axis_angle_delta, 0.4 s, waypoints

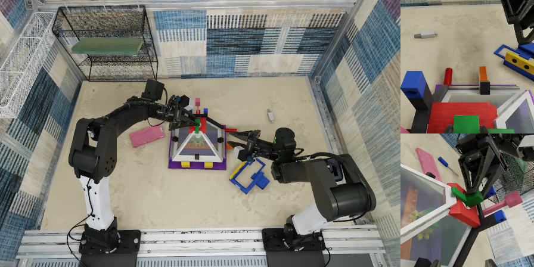R 318 -114 151, 44 89 -13, 57 -17 80, 33. L 397 19 148, -6 -92 -38, -100 6 0, 17. Camera -102 -11 898, 51 1 -86, -1 -100 -2

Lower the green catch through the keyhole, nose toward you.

right position: 0.1 0.0 0.0; rotation: -0.19 -0.42 -0.89 0.5; gripper: 3.3
left position: -0.1 0.1 0.0; rotation: -0.05 1.00 0.01 0.6; gripper: 3.3
